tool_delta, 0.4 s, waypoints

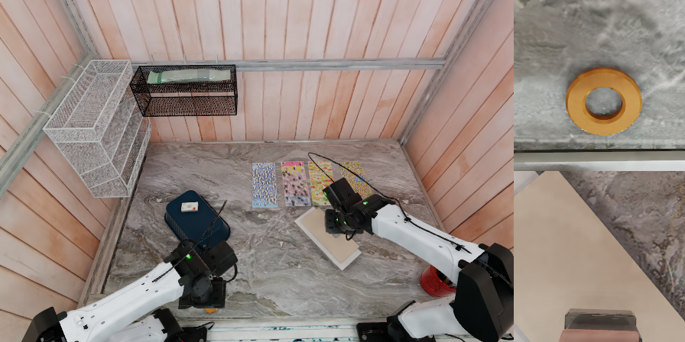R 243 764 404, 3 92 39, 100 -1 -6, 30. L -140 793 192, -1 100 -1, 100 1 1, 67. Camera 874, 0 78 63, 100 1 0

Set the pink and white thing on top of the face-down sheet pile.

R503491538503504501495 L517511540495504501501
